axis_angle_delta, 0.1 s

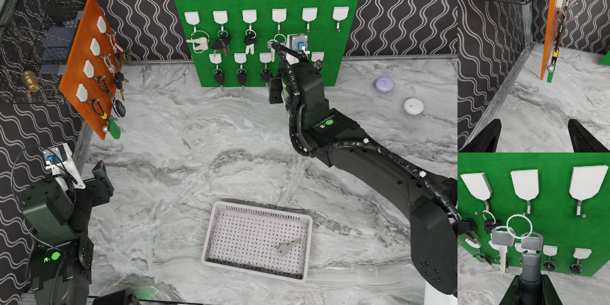R 522 -21 246, 94 19 -29, 16 -98 -11, 21. L 279 399 217, 86 28 -44, 31 -95 0, 68. Camera -3 -1 868, 44 13 -89, 7 -99 -11

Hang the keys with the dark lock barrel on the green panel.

right position: 1.1 -0.1 2.4; rotation: 0.59 -0.79 -0.18 5.9; gripper: 1.7
left position: 0.0 0.0 0.0; rotation: -0.20 0.72 0.66 0.1; gripper: 6.7
